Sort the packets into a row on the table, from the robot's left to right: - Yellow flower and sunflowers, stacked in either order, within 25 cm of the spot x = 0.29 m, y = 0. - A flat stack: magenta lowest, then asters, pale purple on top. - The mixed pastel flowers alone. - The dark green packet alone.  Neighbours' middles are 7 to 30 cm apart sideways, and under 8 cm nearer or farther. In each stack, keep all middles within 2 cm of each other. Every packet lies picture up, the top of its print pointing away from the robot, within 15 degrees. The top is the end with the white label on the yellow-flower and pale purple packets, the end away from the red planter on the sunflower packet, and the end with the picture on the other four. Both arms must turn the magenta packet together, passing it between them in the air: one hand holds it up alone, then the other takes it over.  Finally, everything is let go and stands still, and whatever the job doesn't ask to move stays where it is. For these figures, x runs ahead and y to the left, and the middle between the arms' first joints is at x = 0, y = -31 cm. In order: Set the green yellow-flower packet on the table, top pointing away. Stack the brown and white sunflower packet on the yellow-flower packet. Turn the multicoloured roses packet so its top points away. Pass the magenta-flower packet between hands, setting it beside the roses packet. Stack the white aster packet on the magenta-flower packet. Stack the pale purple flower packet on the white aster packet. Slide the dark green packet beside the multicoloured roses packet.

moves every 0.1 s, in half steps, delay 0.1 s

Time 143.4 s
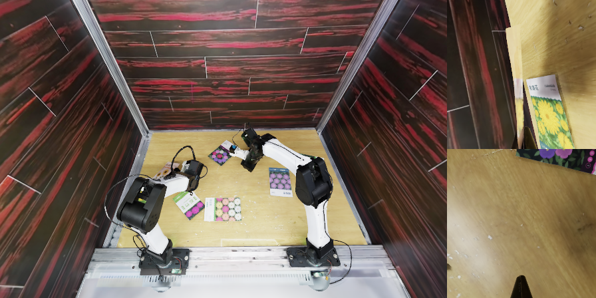C550 R529698383474596513549501587000 L426699369416543535539590484003

L399490434502422524497
L428482443502444524497
L450480456501460523497
L473494462500478516497
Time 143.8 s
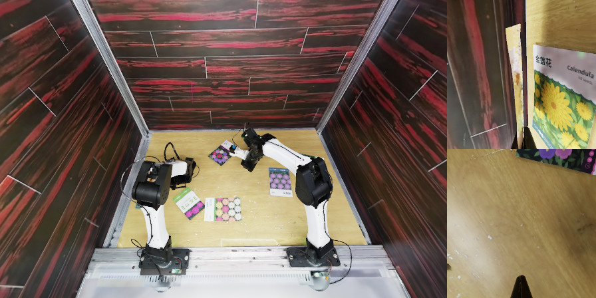C550 R529698383474596513549501587000 L414703363408539504539592500003

L487512469498488510497
L492514478500496506497
L496514483498498504497
L497508490
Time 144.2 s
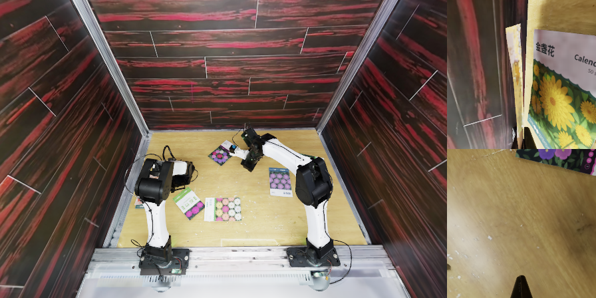C550 R529698383474596513549501587000 L413707360408538500538592503003

L496502495500498503497
L495494488494498505497
L493488482487498506497
L493488482485500507497
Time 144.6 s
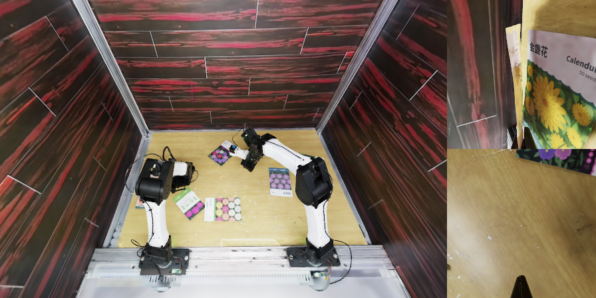C550 R529698383474596513549501587000 L413708361408539500539592506003

L493486482485500507497
L493486485488500508497
L493486485488500508497
L493486485488500508497
L493486485488500508497
L493486485488500508497
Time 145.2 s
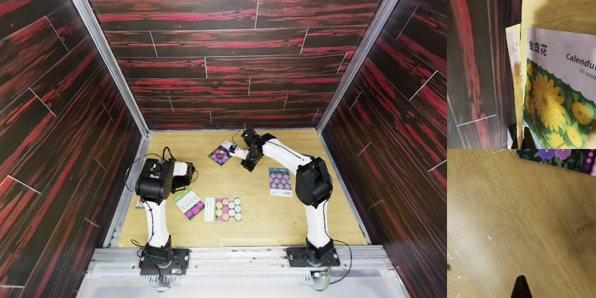C550 R529698383474596513549501587000 L413708360408539499539592505003

L494486487490500506497
L495488491492500506497
L496488495494502505497
L496490498497502505497
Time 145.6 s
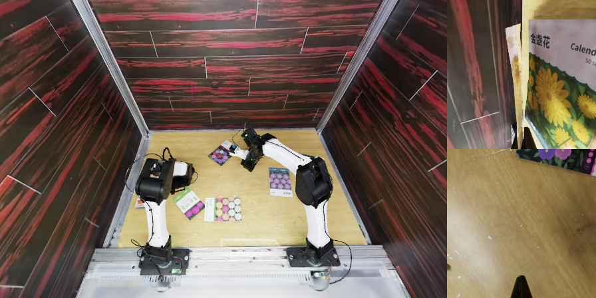C550 R529698383474596513549501587000 L412708358408538497538592502003

L496490501
L497490500
L496490501
L496490501
L497490500
L497490500
L497490500
L497490500
L497490503
L498492501
L498494501
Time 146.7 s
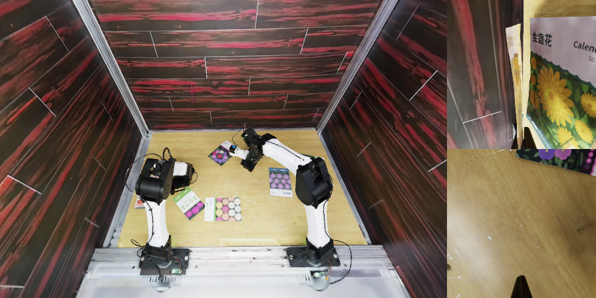C550 R529698383474596513549501587000 L412707358407537497537593501003

L498494501
L498496501
L498496501
R487476500506508513514 L498502510503502503497
R476450500511516528506 L497508518508502503497
R469448479506538544510 L496522520507502502497
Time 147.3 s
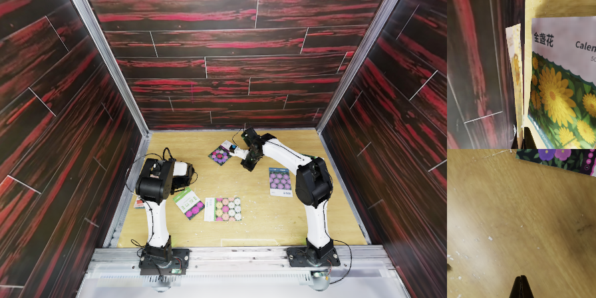C550 R528697383472595514550502587005 L412707358407537497537593501003

R466454460497558558500 L496534520507502502497
R467470436482574571515 L497532518506502498514
R463480426472582582512 L500526516508502494505
R468484414460582589518 L502504514511502485506
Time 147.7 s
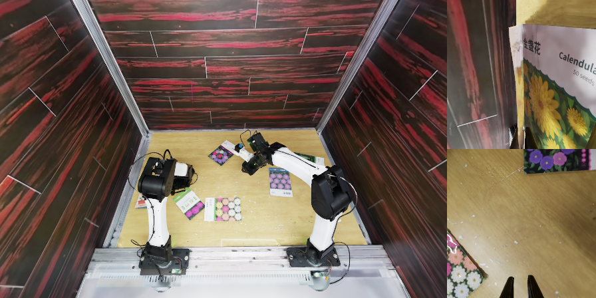C550 R526693371453586521571523566020 L411712360407536498536593503011

R470478407454580594513 L502490514513502478500
R480474399446574596508 L510484515513502473511
R486474391440566596500 L520480520514502470508
R492474404442552586500 L541492523506504474510
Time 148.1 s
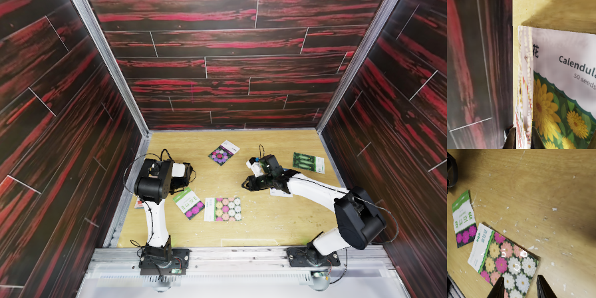C550 R527695350430568523572565524031 L411710361410544500544590506018

R494476416449540575500 L558504522497506479506
R489472454466526555500 L571496518497504484506
R488472476480516538500 L579488512498504489500
R493494498486512517500 L571464497501500486505
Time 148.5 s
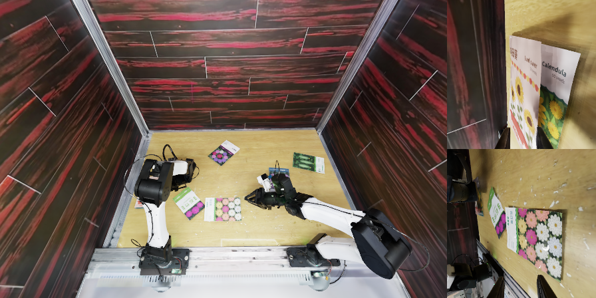C550 R528694338417552521553585495031 L420709364413550503550587504026

R503526500486510502500 L563440488503500482500
R506534498489508496500 L574452463496506464493
R507532496492506497500 L589464445487514448491
R506524498 L633492437485530424483
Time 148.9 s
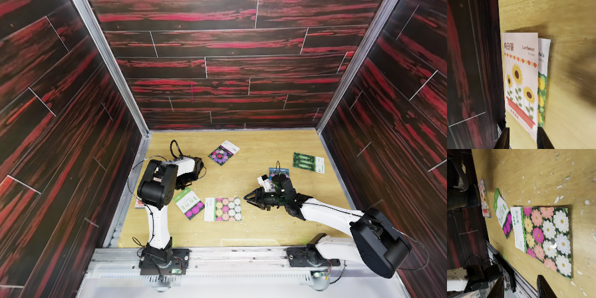C550 R527695338417552521551585489031 L430703361420559505559580502021

R506518500 L664518436479546405488
R502514506504502502500 L688528434477560393485
R498514510508502503500 L702524435480570388491
R498530510507502502500 L699514435481576392500
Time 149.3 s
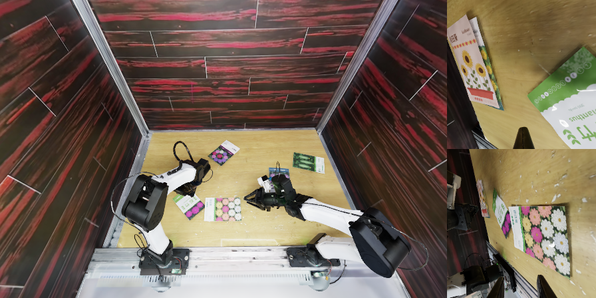C550 R527695339417551521550586489031 L452704349454588513585548477000

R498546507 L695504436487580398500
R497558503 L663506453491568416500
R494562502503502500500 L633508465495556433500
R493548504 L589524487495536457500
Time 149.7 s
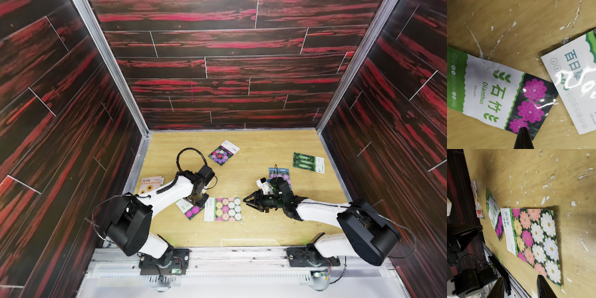C550 R526704338417553519552585487031 L473707339494599512584511448000

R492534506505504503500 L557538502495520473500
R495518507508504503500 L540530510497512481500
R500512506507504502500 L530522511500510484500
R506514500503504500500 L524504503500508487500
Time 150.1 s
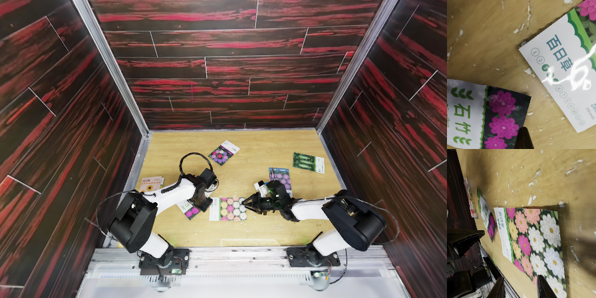C550 R525708338417552519551585488031 L476713337500600507582504443000

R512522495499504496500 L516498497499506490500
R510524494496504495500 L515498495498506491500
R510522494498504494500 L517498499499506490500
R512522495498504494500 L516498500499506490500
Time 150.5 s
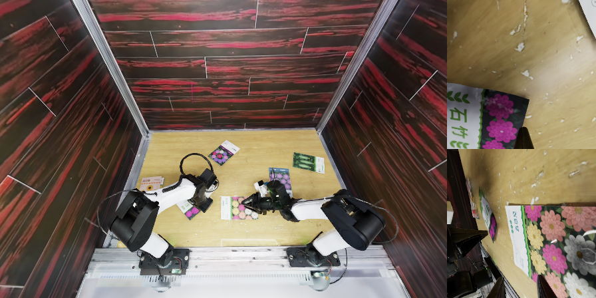C550 R525708338417552519551585488031 L476713337500600507582504442000

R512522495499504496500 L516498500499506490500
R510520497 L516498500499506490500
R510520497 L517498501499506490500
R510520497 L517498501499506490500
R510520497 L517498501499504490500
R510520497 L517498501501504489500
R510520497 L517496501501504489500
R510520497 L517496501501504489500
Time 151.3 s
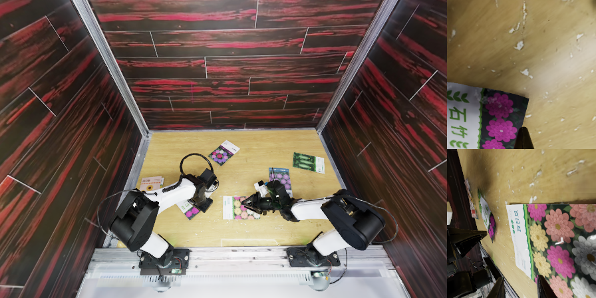C550 R525708338417553519551585487031 L476713337500600506581504442000

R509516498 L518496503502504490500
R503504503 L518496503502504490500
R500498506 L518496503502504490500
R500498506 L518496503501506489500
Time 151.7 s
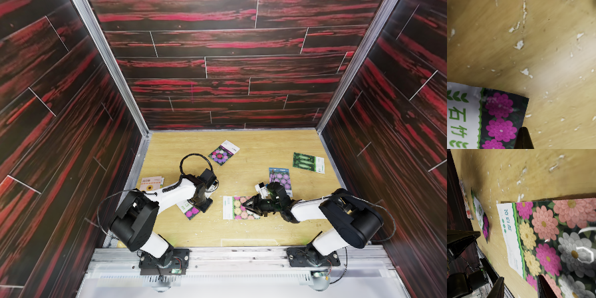C550 R526711337418554519552584486031 L476713337500600506581504442000

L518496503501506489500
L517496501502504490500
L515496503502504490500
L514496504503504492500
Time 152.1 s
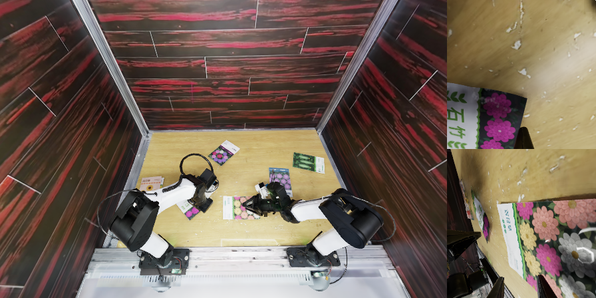C550 R526710337418554519552584486031 L476713337501600506581503442000

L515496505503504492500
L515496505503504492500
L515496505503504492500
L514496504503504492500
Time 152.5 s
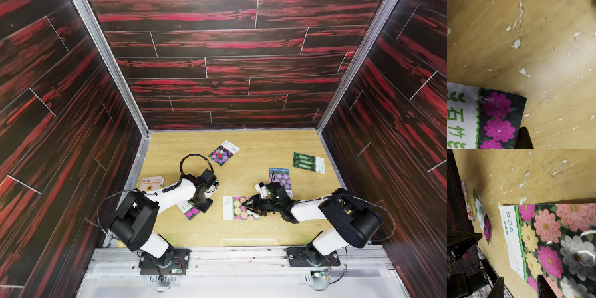C550 R526710338418554520552584487031 L476713337501600506581503442000

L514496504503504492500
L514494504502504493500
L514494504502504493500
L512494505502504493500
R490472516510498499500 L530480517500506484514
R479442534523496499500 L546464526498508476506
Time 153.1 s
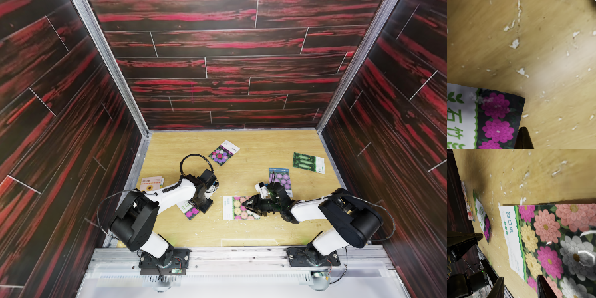C550 R526710338418554520552584486032 L477713336502600505581501441003

R480434541531490484493 L561454522482510463510
R484432540536484469493 L567452511468512454500
R506450519534474447486 L566456494450512445516
R530474498531468429490 L565458481441512440511
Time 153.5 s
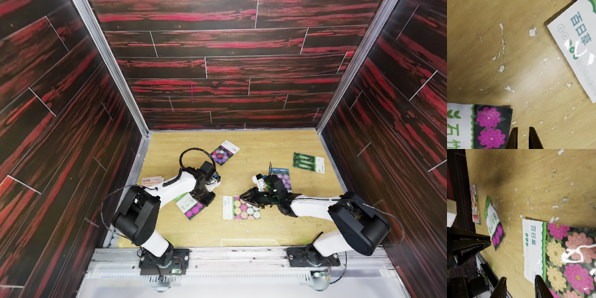C550 R522699345421556525559581503023 L484708340519598494578481441017

R556510476524456411485 L565456487442508432517
R574538463519444397489 L567454492445504426512
R592548450516432392487 L564458504452500425506
R604550446513422389493 L561460516456496424500
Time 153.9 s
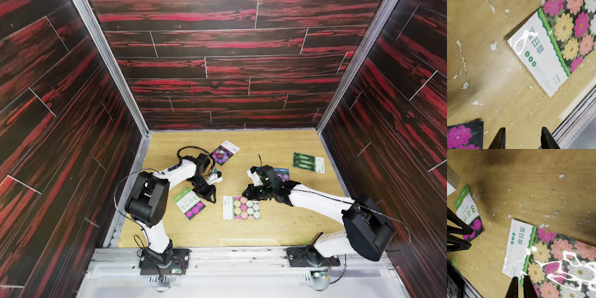C550 R525698345440577522580555525004 L490706341542586471570449450033

R609546443508416396500 L554472530470492428500
R609536446505416404500 L548482543481488432500
R591534456499428425500 L536502524484488448500
R574532466496442443500 L531518508487490461500
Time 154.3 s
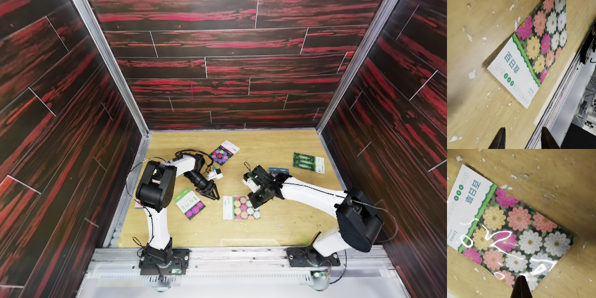C550 R537705339475596511581514557000 L495707345565565460555424465034

R544534481497464466500 L530522495492496475500
R522534492500478482500 L526522488494500484500
R510524494499488490500 L519510494495500488500
R506518495499492496500 L510500497495498491500
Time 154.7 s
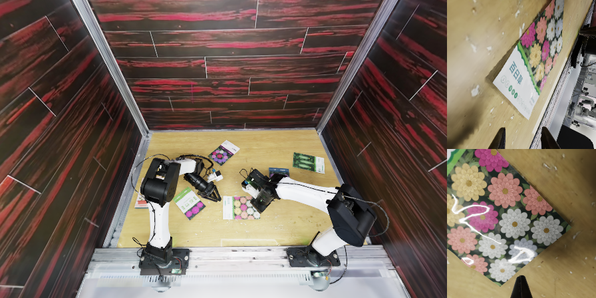C550 R543711337490599508571501570000 L496712344571557459549418470034

R511508488496494493500 L506492495495496491500
R520504480492496491500 L506490492492496491500
R520504477491496489500 L509490492494498492500
R519504479491496489500 L510488497495498491500
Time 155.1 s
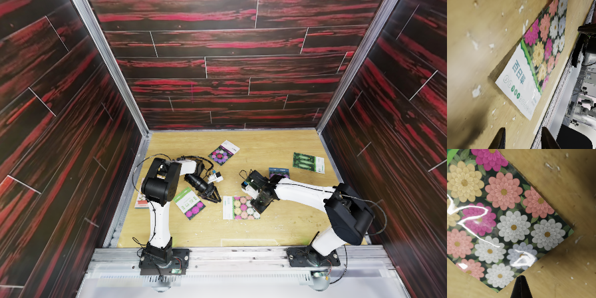C550 R542712337490599509571501571000 L496712343570557458549418471034

R519504479492496491500 L510488497495498491500
R518504482492496491500 L511488498495498491500
R518502482492496491500 L511488498495498491500
R517502483492496491500 L510488499495498491500
R516502481492496491500 L510486497495498491500
R517502483494496492500 L510488497495498491500
R515502484494496492500 L511488498495498491500
R515502484494496492500 L510488497495498491500
R515500484494496492500 L510488497495498491500
R515502484494496492500 L510486499495498491500
R515502484494496492500 L510488497495498491500
R515500484494496492500 L511488498495498491500
R515502484494496492500 L510488497495498491500
R515502484494498492500 L510486499495498491500
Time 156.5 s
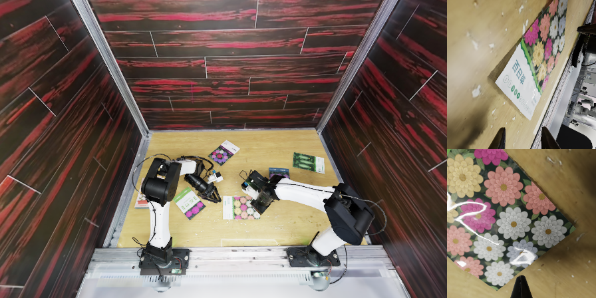C550 R543712337491599508570501571000 L496712343571557458549418472034

R512506490495496494500 L519484516504498486500
R510514494496496495500 L527482535510498481500
R515526490494496492500 L526496530507498484500
R520536486492496491500 L524510519503500485500
R517538483492496491500 L517528496496502493500
R513536484494496492500 L514536483495504497500
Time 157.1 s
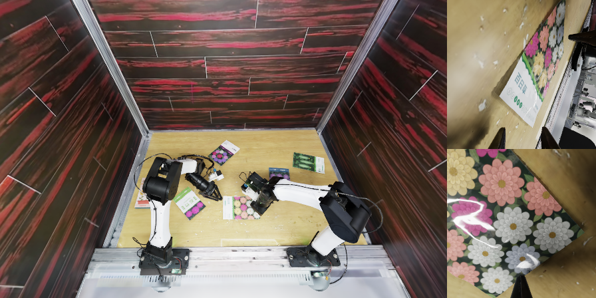C550 R544717336493600506570501572000 L498715346572556459548417470034

R511528485494496492500 L511532482498504501500
R511524488494496492500 L511530482501506504500
R512522487494496492500 L521516485505506503500
R514524485494496492500 L528500487510506499500
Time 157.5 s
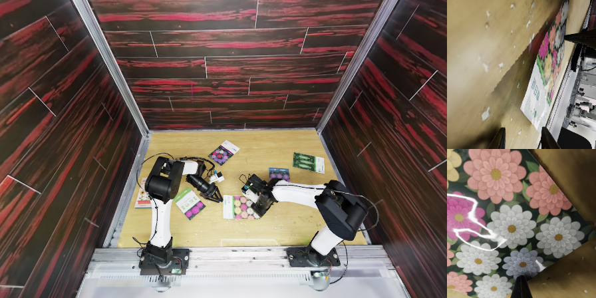C550 R544719335493600505570501572000 L499716345573554459546416473033

R520524480491496489500 L535500483513506500500
R526524472488496486500 L537498482510504499500
R526524472488496486500 L543496482509502498500
R526524472488496486500 L547492484505500496500
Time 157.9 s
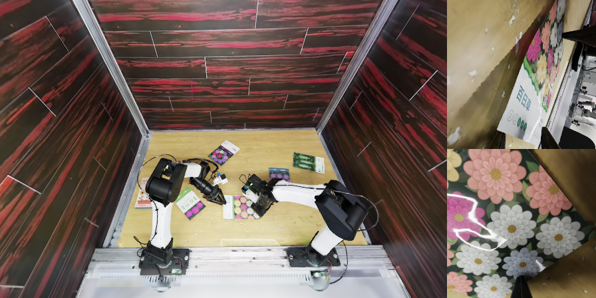C550 R544719335493600505570501572000 L504716341572555458546417470033

R526524472488496486500 L549486484505500493500
R526524472488496486500 L552478484504500489500
R520514480491496489500 L555470482504502483500
R512504487494496492500 L558462482503504479500
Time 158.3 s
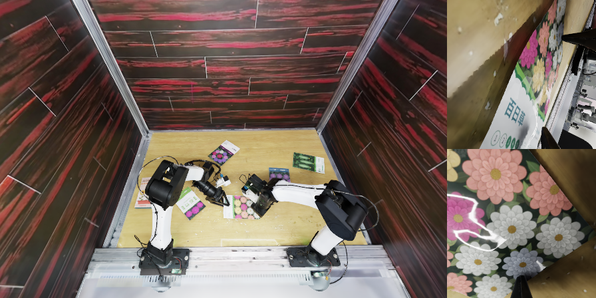C550 R545719335494600505569500572000 L507716340572557460550418472033

R502480496499496498500 L559442486502506475500
R491456505504498505500 L562420492502508472500
R488432505504498507500 L556402492504508471490
R491408502505498509500 L546390498504506473490
